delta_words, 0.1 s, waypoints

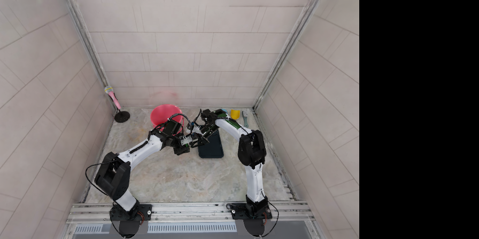R 76 746 440, -71 59 -39, 17 -39 -91, 26. L 43 747 429, 59 77 22, -20 -12 97, 60. Camera 892, 0 76 65, 100 0 0

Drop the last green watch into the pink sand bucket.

R right 109 down 4 away 17 tipaway 11 cw 19 tipright 2 open 1 L left 37 up 35 away 5 tipaway 0 close 11
